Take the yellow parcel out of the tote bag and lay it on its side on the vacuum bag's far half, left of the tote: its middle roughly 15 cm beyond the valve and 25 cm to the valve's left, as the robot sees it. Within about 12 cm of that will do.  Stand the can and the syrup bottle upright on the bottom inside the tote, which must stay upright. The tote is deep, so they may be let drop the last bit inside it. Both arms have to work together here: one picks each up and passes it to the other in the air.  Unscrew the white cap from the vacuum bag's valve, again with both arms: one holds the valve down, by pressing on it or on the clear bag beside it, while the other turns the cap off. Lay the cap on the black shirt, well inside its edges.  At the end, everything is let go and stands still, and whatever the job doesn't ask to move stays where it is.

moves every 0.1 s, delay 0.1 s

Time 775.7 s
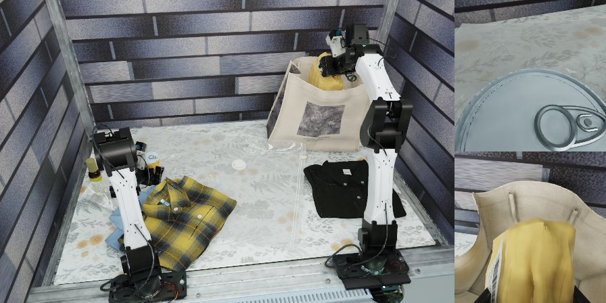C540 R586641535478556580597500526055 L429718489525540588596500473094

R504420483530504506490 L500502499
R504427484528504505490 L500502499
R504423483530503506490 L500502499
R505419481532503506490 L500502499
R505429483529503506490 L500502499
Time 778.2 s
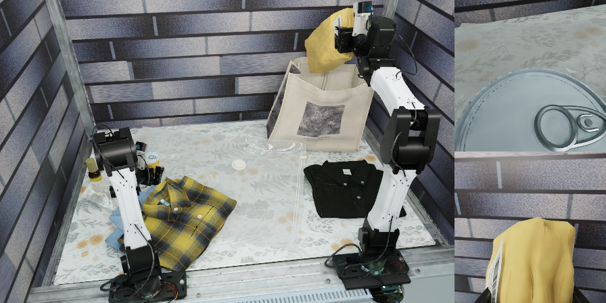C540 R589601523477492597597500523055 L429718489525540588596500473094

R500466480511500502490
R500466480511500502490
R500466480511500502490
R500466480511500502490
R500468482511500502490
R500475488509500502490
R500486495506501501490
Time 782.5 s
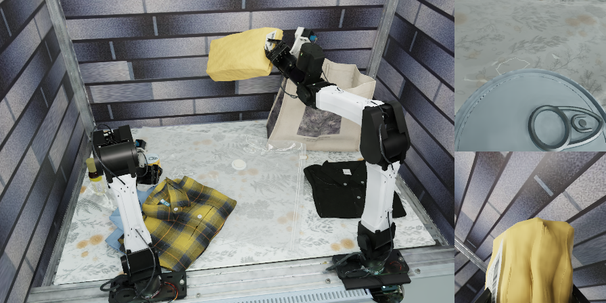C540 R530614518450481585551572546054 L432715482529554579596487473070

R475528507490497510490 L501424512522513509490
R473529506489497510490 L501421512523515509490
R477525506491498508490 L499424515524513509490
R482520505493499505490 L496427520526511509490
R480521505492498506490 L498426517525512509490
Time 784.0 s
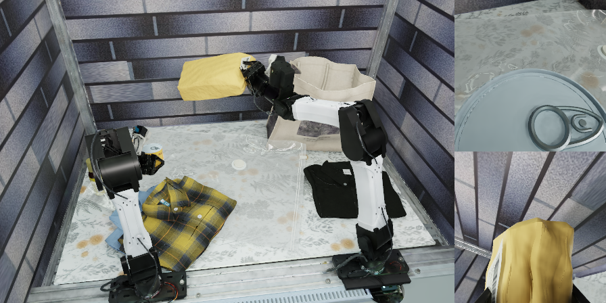C540 R511635519443495582531591528054 L438697474547555569587484453070

R472525505489498507490 L511430509525515508490
R474523505491499506490 L509430511526513508490
R470532503488498506490 L513425511527515508490
R478525504490499504490 L510431512526513507490
R475526505489499506490 L516431510525516507490
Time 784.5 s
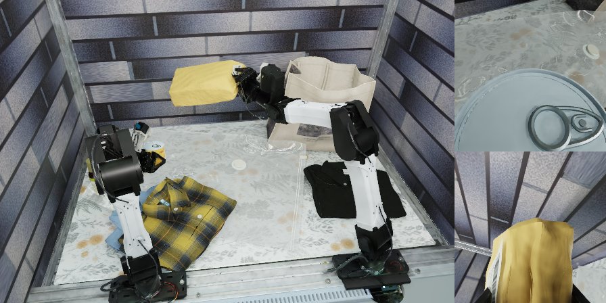C540 R504643519441500580525595519054 L440693472551556565584484448070

R470529505487499507490 L522430508525517507490
R464534504485498508490 L526428506525519506490
R471530502488498506490 L520432508526516506490
R480524502491499504490 L513438509525513505490
R480525503490500504490 L509442510525511505490
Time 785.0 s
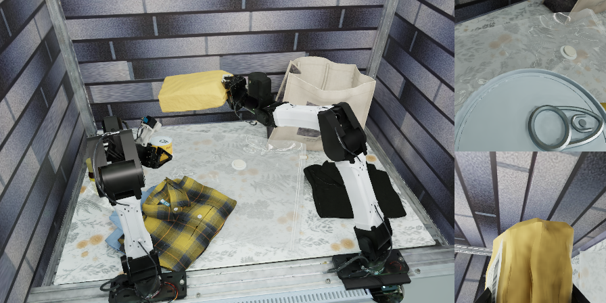C540 R494652520438507578518598506054 L448686469559556559577485438070

R473528504488500506490 L509442511525510504490
R465536504485499507490 L511439512526511504490
R468536501486499505490 L510439513526511504490
R468541500485499504490 L507440514527510504490
R469540501484500505490 L505443515527508504490
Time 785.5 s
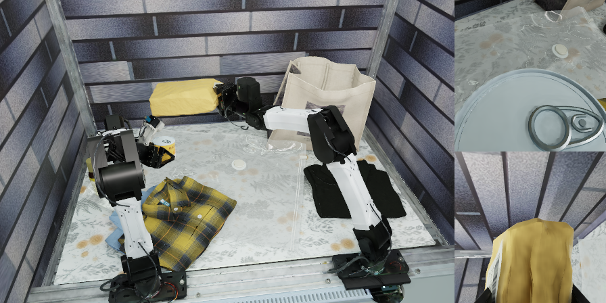C540 R486660520436513576512599493054 L450685468561556556574483435070

R467540503484500506490 L504445515526508504490
R473535501486500505490 L503446515526507504490
R475541500488500504490 L503446515526507504490
R477546501489500503490 L503446516527507504490
R475549502490499503490 L503446516527507504490
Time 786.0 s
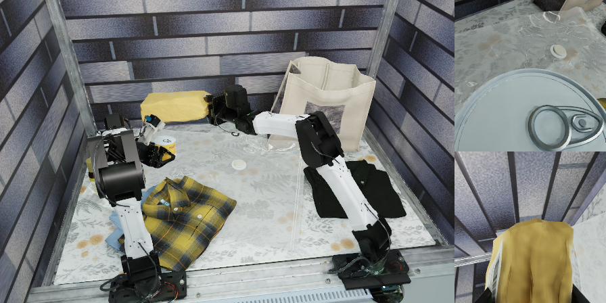C540 R477672521434521573507597478054 L450685468561556555574483435070

R479542501491499502490 L502446516526507504490
R481543499492499502490 L502446516526507504490
R481543499494499502490 L503446516526507504490
R479545500495498503490 L502446516527507504490
R481538499497498503490 L502446516527507504490
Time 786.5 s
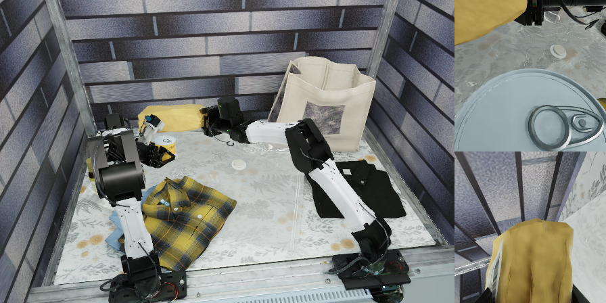C540 R473687523435527571505595469054 L451685467561556555574483435070

R481540498497498503490 L502446516527507504490
R481539498498497504490 L502446516527507504490
R480535499499497505490 L502446516527507504490
R483535497500497504540 L502449516525507504490
R486535496500498502540 L501460515521505503490
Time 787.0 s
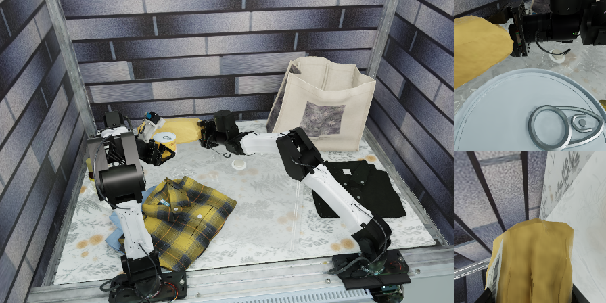C540 R469703524434530569505593464057 L451679468562553558572490432070

R486527495501496495532 L500477511514504502490
R486525494500495487500 L499490508508502501490
R486525493500494481500 L499493507507501501490
R488532490499493477500 L499493508506501501490
R497539486497494479500 L498494508506501501490
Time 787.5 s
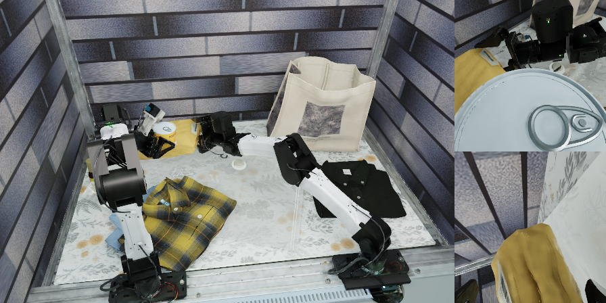C540 R466703525433529568508594468093 L452673470563548561570497429070

R506548482495496482500 L498494508506501501490
R521547476494497485500 L498494508506501501490
R530526473496497490500 L498494508506501501490
R527515477497498492500 L498494508506500501490
R521505483500498495500 L498494507506500501490
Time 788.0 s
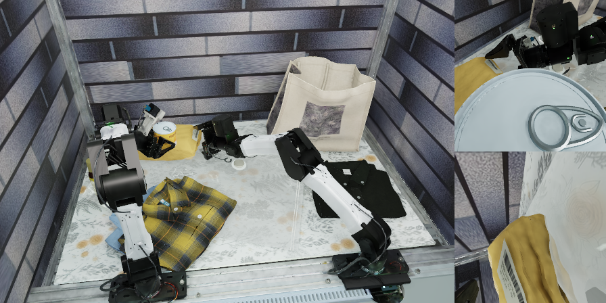C540 R471709519434539565521592467093 L452672470564547561570498429070

R518497489502498496500 L499496506504500501490
R519491490502498496500 L499498504
R517487493503499497500 L499498503
R511488496503499498500 L498498503
R507490497503499498500 L499498503
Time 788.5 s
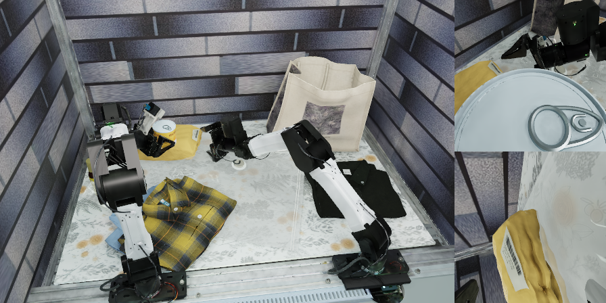C540 R478706515434538565522592468093 L451672471563546562570501428070

R505493496503498497500 L499499503
R506497496502498496500 L499499503
R506496496502499496500 L499499503
R506495497502499497500 L499499503
R506495497502499497500 L499499503
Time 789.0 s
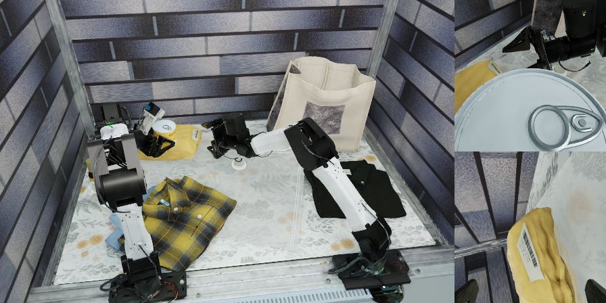C540 R479702514433535565521593471093 L451672471563546562570501428070

R506495497501499497500 L499499503
R505498498501499496500 L499498503
R505501498500499496500 L499499503
R504504498500499496500 L499499502
R504506498500499495500 L499500502
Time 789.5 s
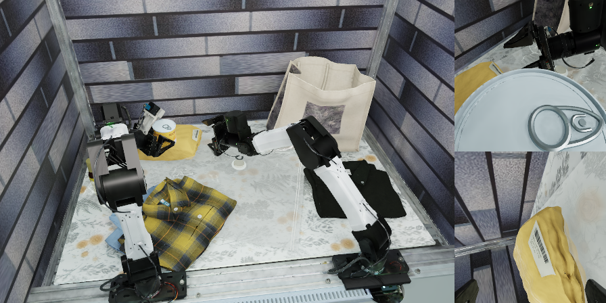C540 R479698514432533566520594473093 L451671471563545563570502428070

R504507498500499495500
R504507498500499495500
R504507498499499496500
R504507498499500496500
R504507498499500496500
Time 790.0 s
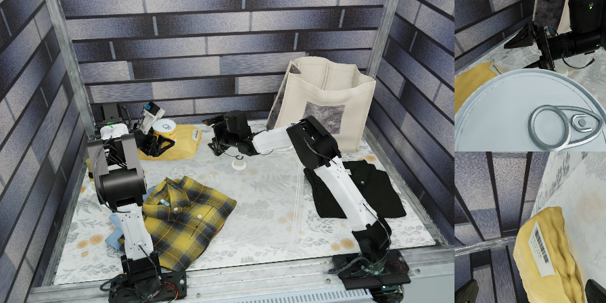C540 R479698514432533566520594473093 L451671471563545563570502428070

R504507498499500496500
R504507498499500496500
R504507498499500496500
R504506498499500496500
R503505498499499497500
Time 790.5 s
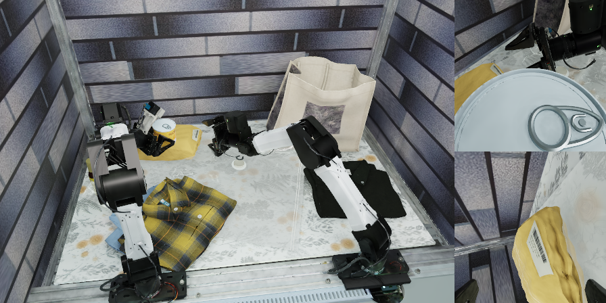C540 R479699514432534566521594473093 L451671472563545563570503428070

R502503499
R502503499
R502503499
R501503499
R501503499
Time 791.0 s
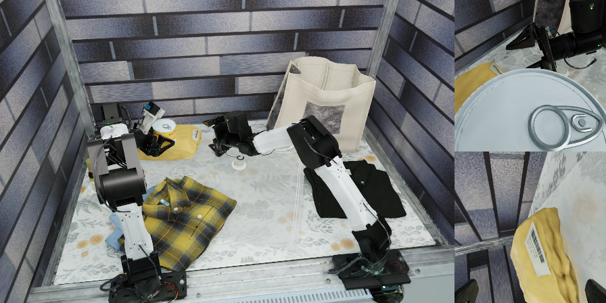C540 R480699514433534566522594473093 L451671472563545563570502428070

R501503499
R501503499
R501503499
R501503499
R501503499
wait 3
R502498498503498498500
R505495496505496497500
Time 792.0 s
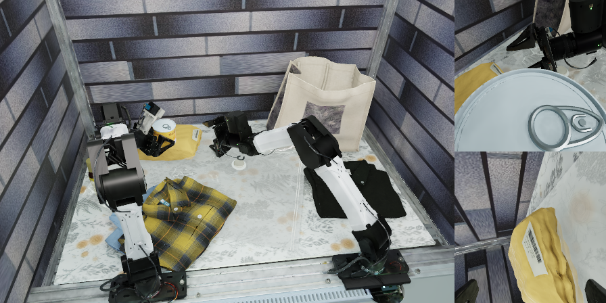C540 R480700513433536565523593473093 L451671472563545563570502428070

R510488492510492495500
R514479489515488495500
R515472488520485494500 L503499500500501500490
R514467487523483494500 L505499500500503500490
R513467486524482494500 L510499500500505501490
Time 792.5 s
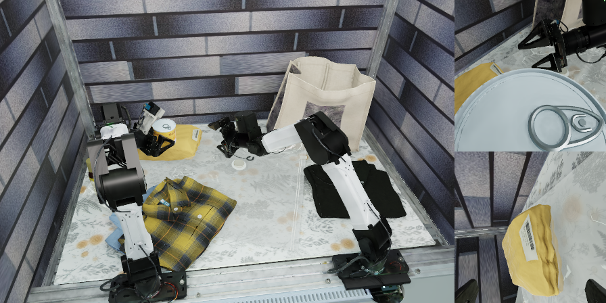C540 R487697509429535561534593486093 L451671472563545563570502428070

R512470484524481493500 L516499499500508501490
R512472483524480493500 L521500496499510501490
R512473483524480492500 L522501495499511501490
R512474482524480492500 L521501494498510501490
R512474481524479492500 L521501494498510500490
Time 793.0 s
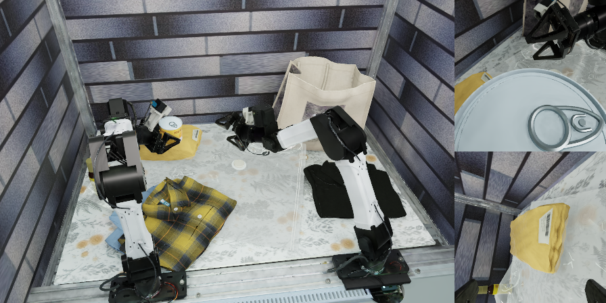C540 R495687504419528552542589517093 L457670473568545558562505422070

R512476480523479492500 L521501494498511500490
R513478480523479491500 L521502494498511500490
R514481479522479490500 L521502493498511501490
R514484478521479490500 L522502492498511501490
R514487477520480489500 L522501492498511500490
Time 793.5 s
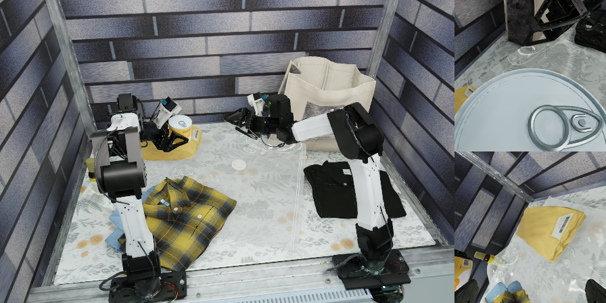C540 R503675499411523540542575551093 L465669473574546549552506415070

R515489476519480489500 L521501492497511500490
R515491475518479489500 L521502492497511500490
R516493475518479489500 L522502491497511500490
R516494474518479488500 L528502490497512500490
R516493474518479489500 L533501490496512500490
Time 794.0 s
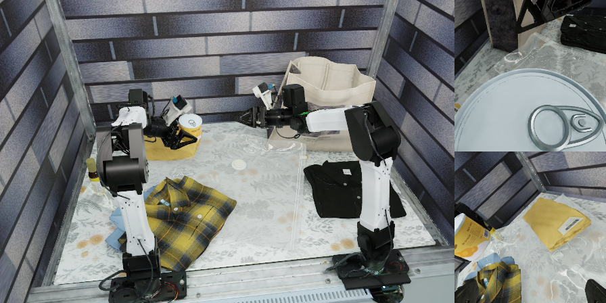C540 R510667492407526526536553577093 L473668474579547539540508409070

R516489474519479489500 L540500491496511500490
R516486474519479490500 L544499491496511500490
R510491480514484493500 L530501492496507500490
R510493479513484493500 L529501494496506501490
R512494478513483492500 L531502496496505501490
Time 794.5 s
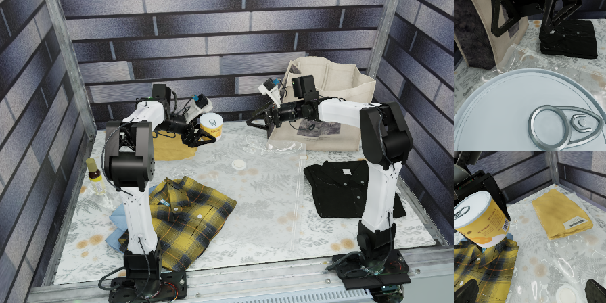C540 R518661484406532513523529593093 L489666472585546526525509404070

R509495483509487494500 L524502498496503502490
R512491482511486494500 L529502497496504502490
R512491479511485494500 L527502499497504503490
R510492482509486495500 L523503501497503503490
R510493482508487495500 L521504500497502503490
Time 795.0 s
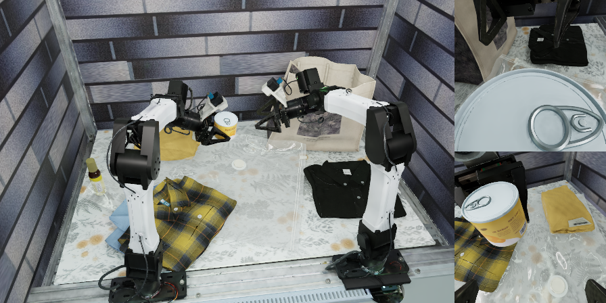C540 R522658479408539506510510599093 L501665472587546518516509402070

R509495482506488496500 L518505499496502503490
R508496484505490496500 L516505499496501503490
R506495486503491497500 L514505500497501503490
R505495488502492498500 L510506498497500504490
R503496491501494499500 L506506499497499504490
